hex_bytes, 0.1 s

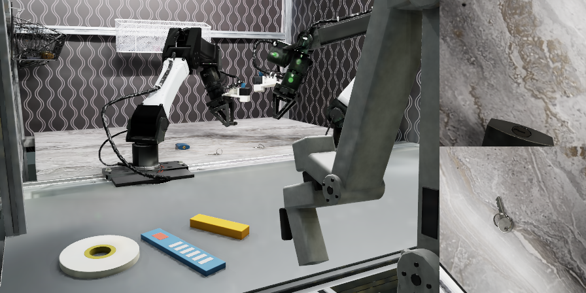R 180 165 1266, -39 92 -4, 34 18 92, 37. L 30 208 1399, 38 91 -13, -36 2 -93, 35. Camera 271, 0 21 98, 100 0 0

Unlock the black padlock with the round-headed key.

8008008008008008009E483E7E47E681085F746FFF
